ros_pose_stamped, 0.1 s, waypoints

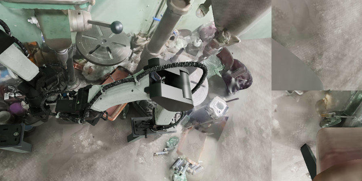R 81 -64 413, 28 -21 -94, 74 -58 35, 5. L 76 156 327, -49 -13 -86, -79 -34 50, 7. Camera -127 -9 1100, 38 -30 -88, -12 -95 27
right_pose: {position: {x: 0.0806, y: -0.0635, z: 0.4126}, orientation: {x: 0.884, y: 0.432, z: 0.079, w: 0.158}}
right_gripper: {position: 0.0049}
left_pose: {position: {x: 0.0756, y: 0.1565, z: 0.3267}, orientation: {x: 0.801, y: -0.538, z: -0.172, w: 0.200}}
left_gripper: {position: 0.0068}

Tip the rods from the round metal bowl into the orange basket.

right_pose: {position: {x: 0.1075, y: -0.1107, z: 0.4526}, orientation: {x: 0.866, y: 0.457, z: 0.072, w: 0.191}}
right_gripper: {position: 0.0000}
left_pose: {position: {x: 0.0856, y: 0.1571, z: 0.3146}, orientation: {x: 0.807, y: -0.562, z: -0.136, w: 0.118}}
left_gripper: {position: 0.0000}
